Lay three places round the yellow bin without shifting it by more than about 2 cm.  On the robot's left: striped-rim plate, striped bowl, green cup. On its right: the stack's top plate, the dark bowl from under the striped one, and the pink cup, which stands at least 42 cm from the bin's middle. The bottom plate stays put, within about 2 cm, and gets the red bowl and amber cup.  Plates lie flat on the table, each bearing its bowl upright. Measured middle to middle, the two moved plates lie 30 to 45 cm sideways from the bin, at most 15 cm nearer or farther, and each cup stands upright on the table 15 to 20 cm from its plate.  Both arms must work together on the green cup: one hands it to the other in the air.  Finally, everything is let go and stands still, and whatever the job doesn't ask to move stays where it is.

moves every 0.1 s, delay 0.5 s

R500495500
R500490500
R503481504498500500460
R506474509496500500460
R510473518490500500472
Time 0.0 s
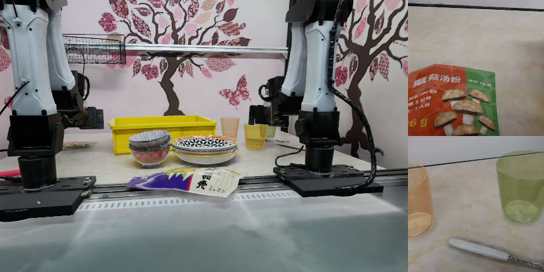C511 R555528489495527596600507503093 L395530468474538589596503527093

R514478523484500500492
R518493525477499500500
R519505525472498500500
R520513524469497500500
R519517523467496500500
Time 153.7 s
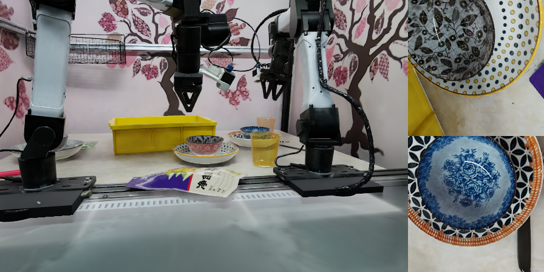C511 R560509485481598504585515550043 L491512421499594534497534406043

L500498498
L500498498
L501498498
L501498498
L501498499
L500498499
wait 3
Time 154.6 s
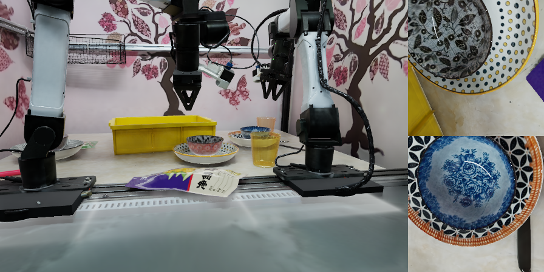C511 R560509485481598504585515550043 L491511420500594533498533406043

hold
hold
hold
hold
hold
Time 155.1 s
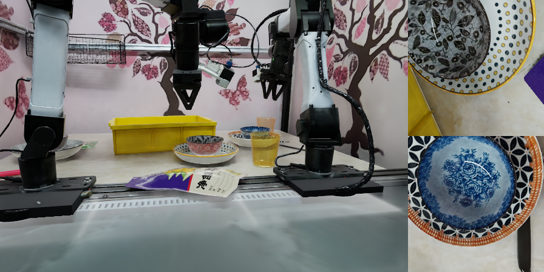C511 R560509485481598504585515550043 L491511420501595532498532405043

done
